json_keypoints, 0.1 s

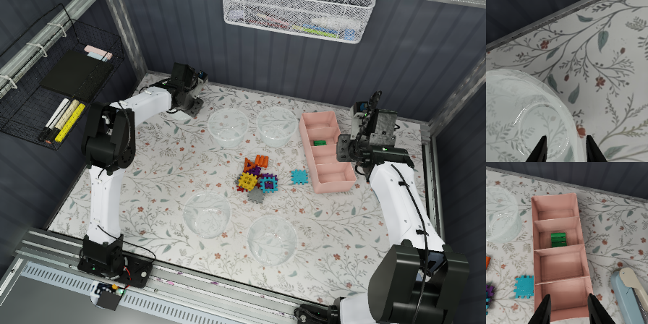R 433 -248 200, 67 13 -73, 22 -97 3, 35. L 577 275 69, 60 6 -80, -25 -93 -26, 35. Camera -94 -89 864, 51 14 -85, 25 -97 0
{"right": {"points": [352.5, -264.3, 287.0, 427.0, -221.3, 198.9, 439.4, -275.3, 200.4]}, "left": {"points": [504.6, 267.2, 164.1, 570.0, 248.8, 61.5, 583.5, 300.2, 75.6]}}

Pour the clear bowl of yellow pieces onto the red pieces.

{"right": {"points": [352.5, -264.3, 287.0, 427.0, -221.1, 198.8, 439.3, -275.5, 200.3]}, "left": {"points": [503.2, 270.3, 155.7, 565.7, 251.8, 51.1, 579.9, 304.1, 65.3]}}
